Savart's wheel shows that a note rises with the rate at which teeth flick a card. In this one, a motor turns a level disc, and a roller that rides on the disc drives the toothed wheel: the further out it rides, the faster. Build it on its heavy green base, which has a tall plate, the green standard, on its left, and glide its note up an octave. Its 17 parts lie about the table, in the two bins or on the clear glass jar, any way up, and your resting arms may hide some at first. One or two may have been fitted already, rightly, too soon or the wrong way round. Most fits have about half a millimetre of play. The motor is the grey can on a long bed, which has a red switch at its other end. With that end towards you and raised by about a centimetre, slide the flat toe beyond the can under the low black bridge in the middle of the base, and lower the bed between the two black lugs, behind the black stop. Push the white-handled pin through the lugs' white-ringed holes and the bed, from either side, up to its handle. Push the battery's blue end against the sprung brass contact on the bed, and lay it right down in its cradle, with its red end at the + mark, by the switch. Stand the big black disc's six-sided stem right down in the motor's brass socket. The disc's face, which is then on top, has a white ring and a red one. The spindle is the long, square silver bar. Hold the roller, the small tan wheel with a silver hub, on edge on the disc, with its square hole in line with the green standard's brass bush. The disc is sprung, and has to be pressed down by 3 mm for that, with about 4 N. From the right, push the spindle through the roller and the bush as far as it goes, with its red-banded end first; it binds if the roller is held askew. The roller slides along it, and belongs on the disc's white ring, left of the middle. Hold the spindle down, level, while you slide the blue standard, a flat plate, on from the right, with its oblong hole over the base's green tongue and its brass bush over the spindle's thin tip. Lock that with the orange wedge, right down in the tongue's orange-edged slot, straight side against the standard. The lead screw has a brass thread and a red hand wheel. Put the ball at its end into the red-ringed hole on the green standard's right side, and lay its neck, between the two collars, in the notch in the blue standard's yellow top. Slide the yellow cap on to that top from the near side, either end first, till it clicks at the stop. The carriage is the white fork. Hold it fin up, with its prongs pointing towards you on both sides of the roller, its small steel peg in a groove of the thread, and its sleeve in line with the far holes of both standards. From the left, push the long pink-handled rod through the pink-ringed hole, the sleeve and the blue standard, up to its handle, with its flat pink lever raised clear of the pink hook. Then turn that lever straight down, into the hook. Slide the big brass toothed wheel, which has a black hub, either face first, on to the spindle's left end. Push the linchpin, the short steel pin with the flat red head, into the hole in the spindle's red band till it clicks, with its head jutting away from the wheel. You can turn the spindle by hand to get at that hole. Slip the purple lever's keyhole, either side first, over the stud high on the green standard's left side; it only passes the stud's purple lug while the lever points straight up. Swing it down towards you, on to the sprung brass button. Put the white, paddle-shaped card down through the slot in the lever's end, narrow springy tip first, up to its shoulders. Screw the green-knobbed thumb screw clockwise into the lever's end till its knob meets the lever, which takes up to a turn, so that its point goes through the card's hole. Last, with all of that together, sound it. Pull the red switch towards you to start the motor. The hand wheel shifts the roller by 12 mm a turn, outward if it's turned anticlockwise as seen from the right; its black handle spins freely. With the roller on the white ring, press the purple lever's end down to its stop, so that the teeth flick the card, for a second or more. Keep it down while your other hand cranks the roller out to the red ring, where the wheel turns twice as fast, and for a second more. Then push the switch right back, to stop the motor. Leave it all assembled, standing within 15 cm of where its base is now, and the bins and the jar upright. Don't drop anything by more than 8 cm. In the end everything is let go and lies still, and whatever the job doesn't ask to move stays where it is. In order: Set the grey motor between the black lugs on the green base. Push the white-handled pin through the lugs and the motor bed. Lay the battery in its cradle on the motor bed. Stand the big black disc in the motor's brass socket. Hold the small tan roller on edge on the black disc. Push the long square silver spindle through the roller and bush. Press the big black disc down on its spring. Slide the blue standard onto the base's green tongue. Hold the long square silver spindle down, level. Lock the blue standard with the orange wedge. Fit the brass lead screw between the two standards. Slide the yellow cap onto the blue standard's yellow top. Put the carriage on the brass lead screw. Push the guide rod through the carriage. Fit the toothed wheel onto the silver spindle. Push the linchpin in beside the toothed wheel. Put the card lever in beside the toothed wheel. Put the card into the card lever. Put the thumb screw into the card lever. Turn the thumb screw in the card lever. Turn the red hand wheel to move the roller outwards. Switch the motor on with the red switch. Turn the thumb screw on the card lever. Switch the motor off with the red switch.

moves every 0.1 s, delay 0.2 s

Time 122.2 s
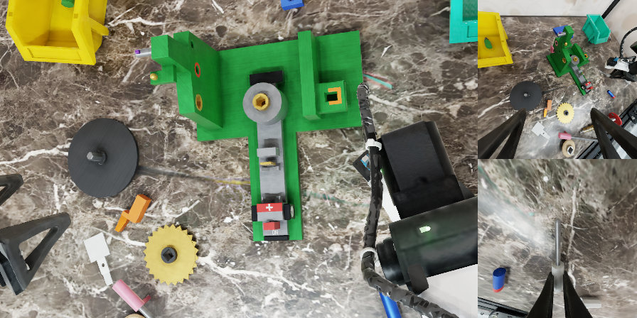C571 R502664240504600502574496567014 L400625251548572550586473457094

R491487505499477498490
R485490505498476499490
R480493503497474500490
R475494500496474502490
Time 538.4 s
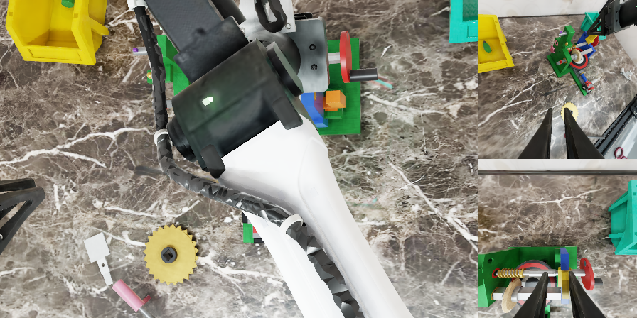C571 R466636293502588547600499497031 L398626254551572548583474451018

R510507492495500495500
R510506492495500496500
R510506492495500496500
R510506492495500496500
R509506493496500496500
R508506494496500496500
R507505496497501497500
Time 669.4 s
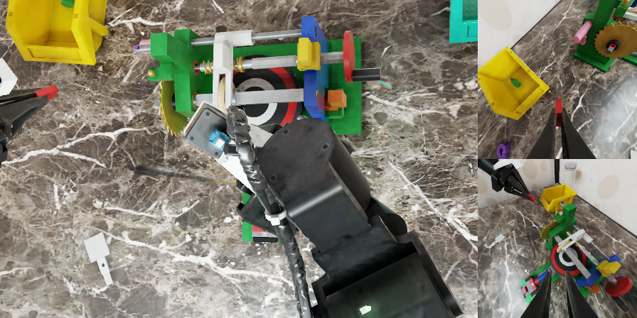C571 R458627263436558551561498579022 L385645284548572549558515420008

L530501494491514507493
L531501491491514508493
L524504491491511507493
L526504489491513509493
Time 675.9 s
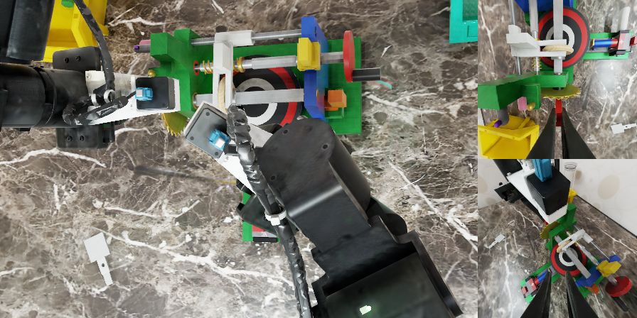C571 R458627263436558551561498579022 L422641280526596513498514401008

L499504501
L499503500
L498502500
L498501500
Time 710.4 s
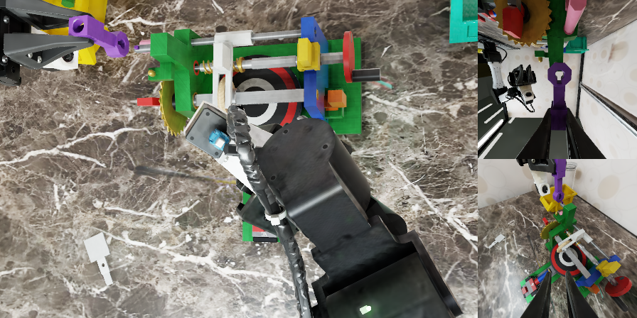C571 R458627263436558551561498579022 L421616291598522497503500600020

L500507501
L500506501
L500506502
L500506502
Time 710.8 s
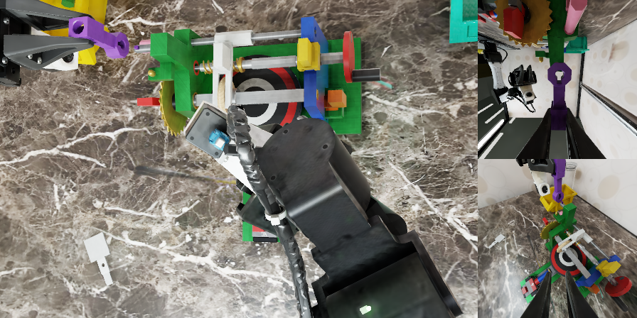C571 R458627263436558551561498579022 L421616291597522497503500600020

L500506502
L500505501
L500503501
hold
hold
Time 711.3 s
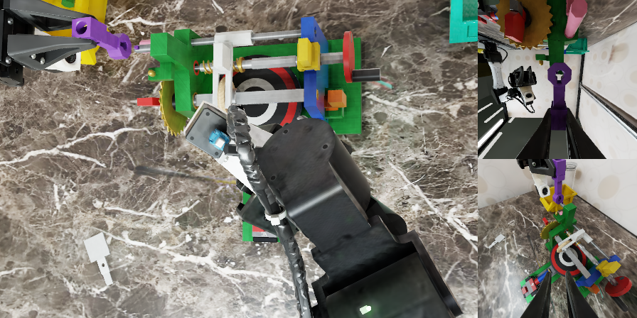C571 R458627263436558551561498579022 L421617291597522497503501600020

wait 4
L502502500
L504503499500501502490
L506504498
L507504497500501503490
L506503497
L506500497
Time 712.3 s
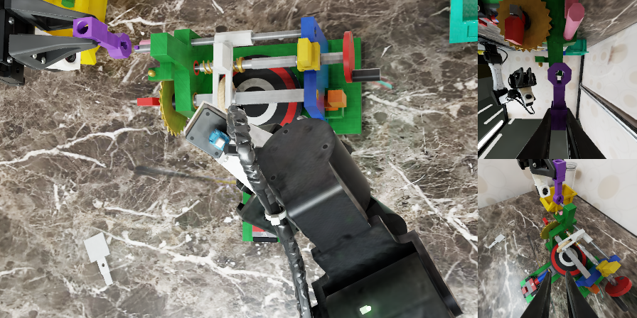C571 R458627263436558551561498579022 L421618291597523497503501600020

L505497497
L503495497
L503495497
L503494496
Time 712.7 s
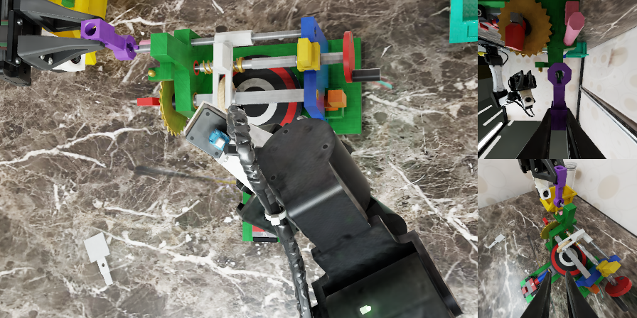C571 R458627263436558551561498579022 L422620291597525497503501600020

L503494497
L502493497
L501491498
L500492498
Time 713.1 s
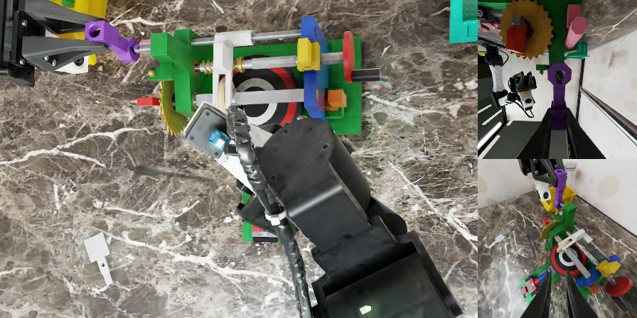C571 R458627263436558551561498579022 L423621291597525496503503600020

L500494498
L500498499
hold
L500502501
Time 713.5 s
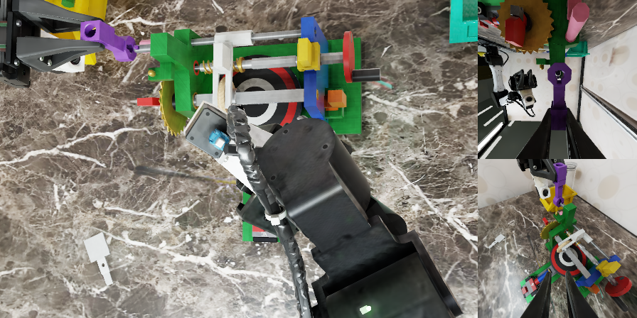C571 R458627263436558551561498579022 L423618290597525497503500600020

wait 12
L502501500
L504501500500501500490
L506502499501502500490
L506502499
L506502499501502500490
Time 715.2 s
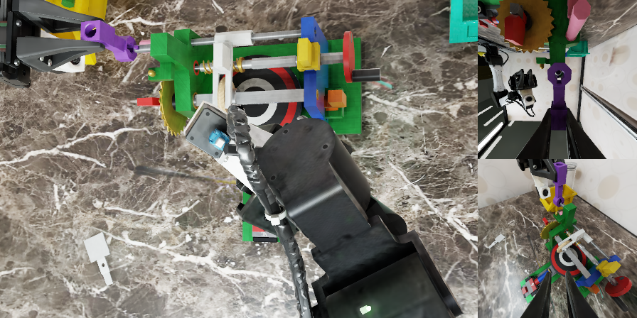C571 R458627263436558551561498579022 L423618290597525496504500600020

L506503500
L505502500
L504502500
L503502500
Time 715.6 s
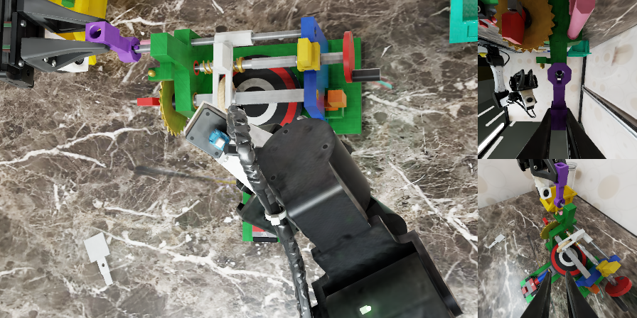C571 R458627263436558551561498579022 L425618290596526495505500600020

L502501500
L502501500
L502501500
L502501500
L502501500
L502501500
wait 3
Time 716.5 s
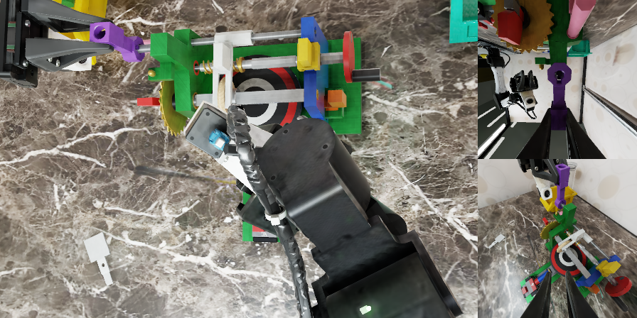C571 R458627263436558551561498579022 L426619290596526495506498600020

hold
hold
hold
hold
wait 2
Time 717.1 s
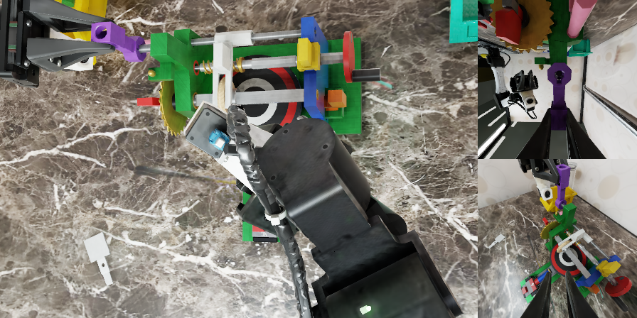C571 R458627263436558551561498579022 L426619290597526495506499600020

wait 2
L502501500500501500490
L505501500
L507501500
L509501500500501502490
L511501500
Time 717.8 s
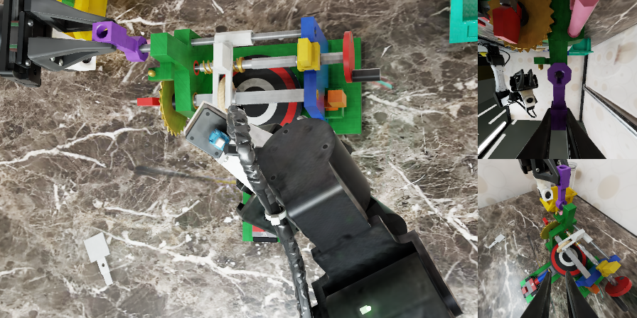C571 R458627263436558551561498579022 L426619290597524494506499600020

L512501500501502503490
L511501500501502503490
L512500500501502503490
L512501499502502503490
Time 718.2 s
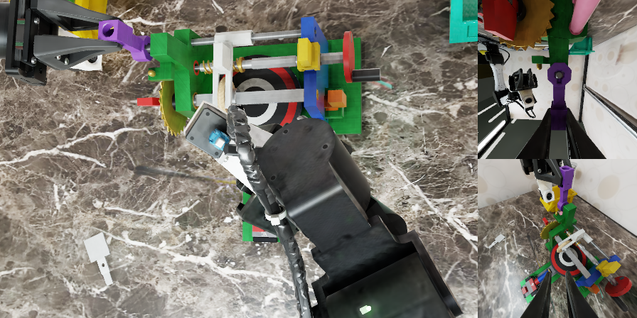C571 R458627263436558551561498579022 L428619290597523493507501600020

L511500499503502503490
L511501499503502503490
L511501499503502503490
L511501499504502503490
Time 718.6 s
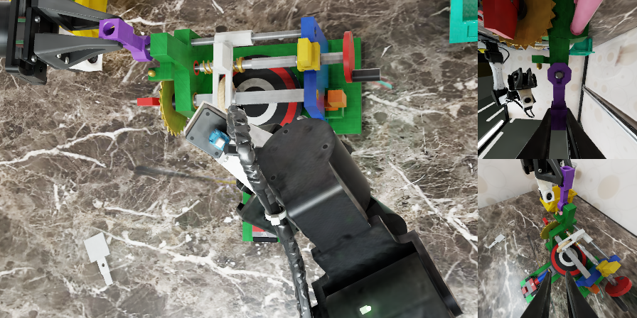C571 R458627263436558551561498579022 L428619290597523493506503600020

L511501498504502503490
L511501498504503503490
L510501498504503503490
L511501498505503503490
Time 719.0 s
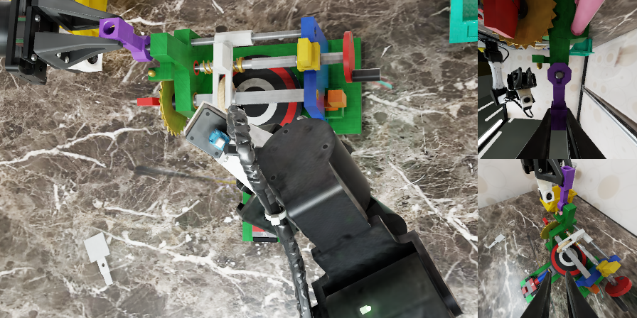C571 R458627263436558551561498579022 L428619290597523494506504600020

L510501498504503502490
L509501498504503501490
L509501498504503501490
L510501498504503501490
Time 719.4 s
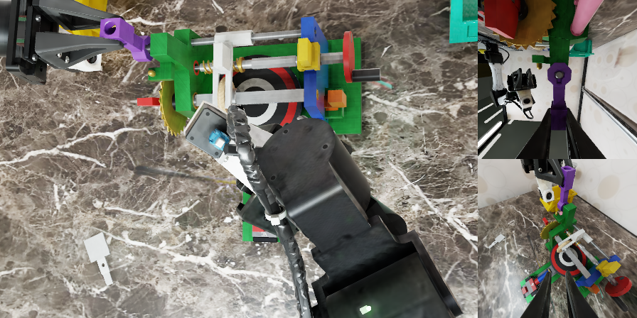C571 R458627263436558551561498579022 L428619290597525494506503600020

L510500498504503501490
L510501498504503501490
L509501498504503501490
L509501498504502501490
L509501498504503501490
L509501498504503501490
L509501498504503501490
L510500498504503501490
L509500498503502500490
L509500498503502500490
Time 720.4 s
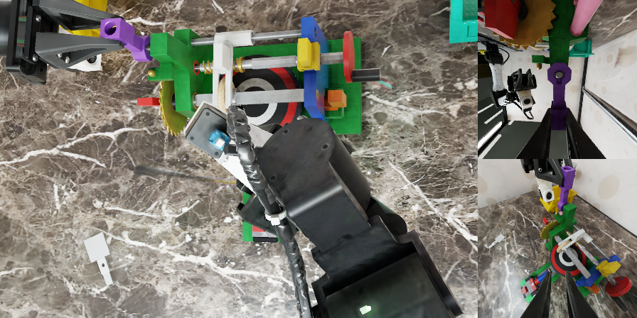C571 R458627263436558551561498579022 L429619290596525494506503600020

L509501498503502500490
L508501498504503499490
L507501498506504498490
L506500498506504497490
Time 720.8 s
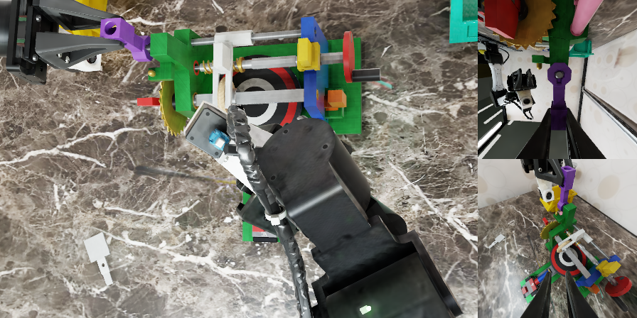C571 R458627263436558551561498579022 L429619290596525494506503600020

L505500498507504496490
L505500499505503496490
L505500499504503496490
L505500499504503496490
